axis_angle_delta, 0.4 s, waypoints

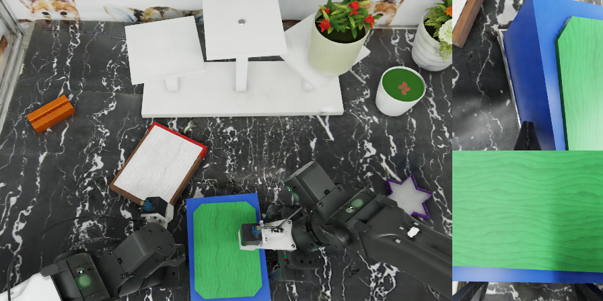R 159 -67 60, -9 52 -85, 99 11 -4, 87. L 142 94 62, 33 -46 -83, -9 -89 46, 0. Camera -17 6 836, 44 1 -90, 2 -100 -1

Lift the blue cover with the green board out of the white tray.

right position: 1.2 1.8 1.6; rotation: 0.78 -0.60 0.19 5.4; gripper: 8.8
left position: 1.0 -2.0 2.2; rotation: -0.87 -0.49 -0.02 5.5
